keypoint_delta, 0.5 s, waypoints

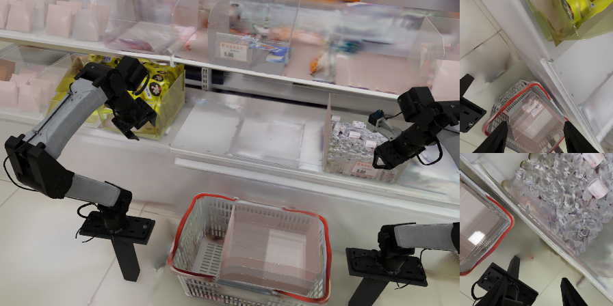R 457 570 666, -7 91 41, 87 -15 48, 59. L -229 569 767, 19 90 40, 69 -41 60, 59. Camera 1118, 3 64 76, 100 -4 0

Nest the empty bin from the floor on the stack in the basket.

R499500499498501498506499503 L500500498504502496498503488
